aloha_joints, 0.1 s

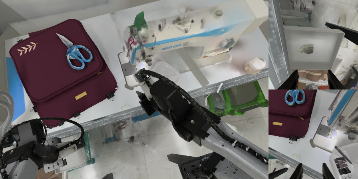R joints 29 71 45 -15 4 3, 321 -85 149, 69 30 -66, 41 -91 0, 35. L joints 6 81 42 -51 0 91, 205 272 25, 0 1 -100, -100 -8 0, 54. Camera 143 -10 751, 30 -7 -95, -29 -96 -1
[0.103, 1.408, 0.733, -0.896, -0.008, 1.588, 0.58, 0.511, 1.233, 0.777, -0.264, 0.071, 0.056, 0.38]

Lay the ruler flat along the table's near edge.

[0.103, 1.408, 0.733, -0.896, -0.008, 1.588, 0.58, 0.438, 1.090, 0.695, -0.270, 0.050, 0.023, 0.38]
